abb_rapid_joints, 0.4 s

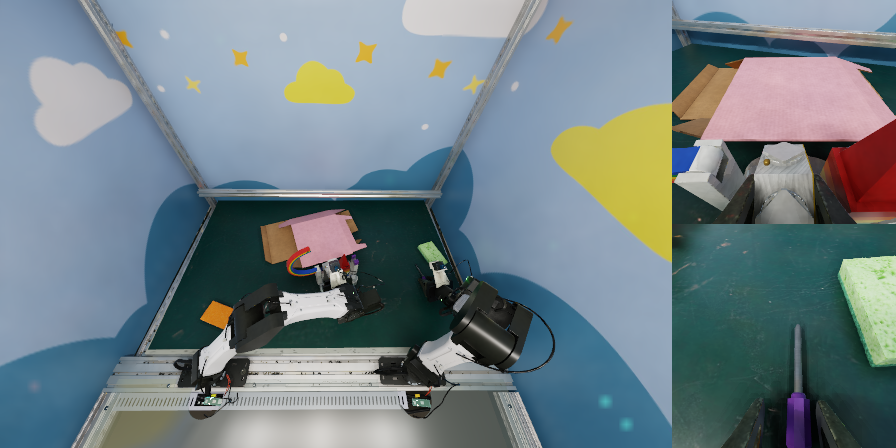R joints -44 95 28 10 -46 -46, 298 -429 18, 78 24 -58, 28 -96 -2, 34. L joints -71 132 98 -56 -72 -90, 295 -49 101, 90 32 -30, 33 -94 0, 38. Camera -52 -56 800, 63 -2 -78, -1 -100 2
T_ROB_R: MoveAbsJ [-43.6,95.2,28.0,10.4,-46.1,-45.7], vmax, fine, tool0;
T_ROB_R: g_MoveTo 34.3;
T_ROB_L: MoveAbsJ [-71.3,131.6,97.8,-56.2,-72.4,-90.2], vmax, fine, tool0;
T_ROB_L: g_MoveTo 38.1;

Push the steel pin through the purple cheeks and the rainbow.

T_ROB_R: MoveAbsJ [-43.5,95.2,27.9,11.6,-45.2,-45.2], vmax, fine, tool0;
T_ROB_R: g_MoveTo 34.1;
T_ROB_L: MoveAbsJ [-71.0,131.7,96.5,-54.4,-72.0,-89.7], vmax, fine, tool0;
T_ROB_L: g_MoveTo 0.0;
